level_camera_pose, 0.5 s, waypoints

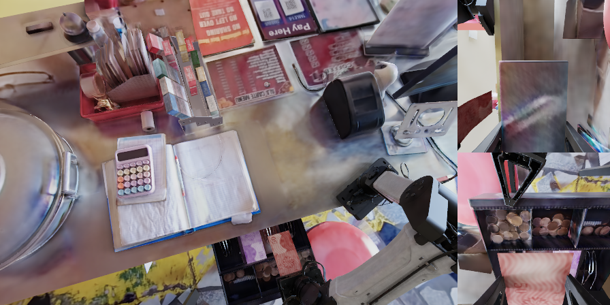R 171 745 -128, -3 100 7, -96 -1 -27, 64. L 222 879 -179, 7 2 100, 0 100 -2, 60. Camera 910, -1 95 30, 100 1 0
R543686218497600507404499473064 L556720205507502600500600498060

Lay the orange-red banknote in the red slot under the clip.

R536707231497600507404499472058 L556720205507502600500600498055
